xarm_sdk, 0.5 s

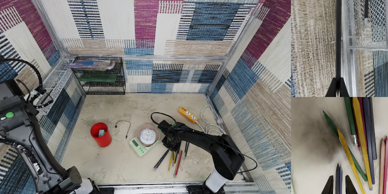R 236 -129 39, 0 -4 -100, -66 -75 3, 19. L 243 561 442, 39 75 -54, -10 -55 -83, 5. Camera -70 57 872, 67 -4 -74, -3 -100 2
right.set_servo_cartesian([235.5, -129.2, 39.0, 178.0, -1.6, -41.1])
right.set_gripper_position(179)
left.set_servo_cartesian([243.3, 561.1, 442.5, -122.9, -7.9, -22.4])
left.set_gripper_position(46)

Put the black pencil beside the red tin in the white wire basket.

right.set_servo_cartesian([235.4, -128.7, 52.2, 179.0, -1.6, -41.1])
right.set_gripper_position(174)
left.set_servo_cartesian([241.5, 560.2, 441.4, -123.1, -7.8, -22.2])
left.set_gripper_position(0)
